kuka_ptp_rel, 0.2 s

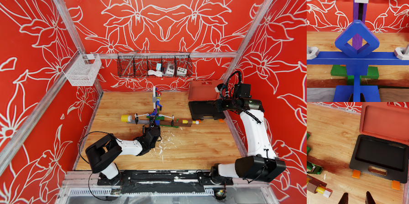R joints -9 79 88 -60 -18 -20, 352 -315 291, 66 19 -73, 28 -96 0, 20. L joints -54 91 32 36 -45 -19, 318 63 127, 96 -11 -27, -10 -99 5, 6. Camera -138 59 881, 65 1 -76, 0 -100 -1

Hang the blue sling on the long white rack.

R: GRIP(20.3)
L: PTP_REL {A1 -0.02, A2 0.17, A3 0.01, A4 0.26, A5 -0.04, A6 0.11}
L: GRIP(0.0)
